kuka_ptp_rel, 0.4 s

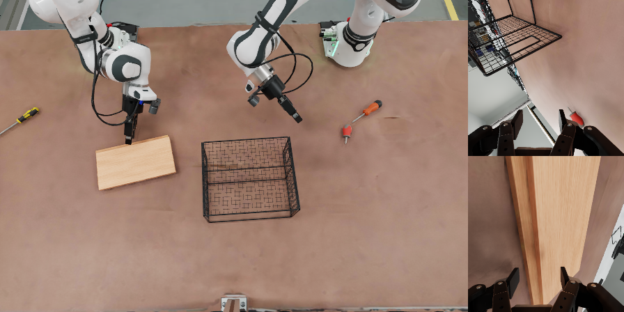R joints 43 11 -8 -156 -117 139 55, 402 -385 41, 71 -24 -66, 70 15 70, 62. L joints -58 23 -9 -130 63 100 -35, 370 249 128, 63 65 -43, -62 9 -78, 56. Camera 858 30 1040, -36 -1 -93, 1 100 -2

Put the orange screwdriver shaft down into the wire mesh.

R: PTP_REL {A1 -0.37, A2 -14.38, A3 0.20, A4 -6.58, A5 8.00, A6 0.91, A7 -11.66}
R: GRIP(62.0)
L: PTP_REL {A1 4.50, A2 -3.74, A3 0.28, A4 -3.27, A5 -7.01, A6 3.13, A7 6.39}
L: GRIP(55.8)
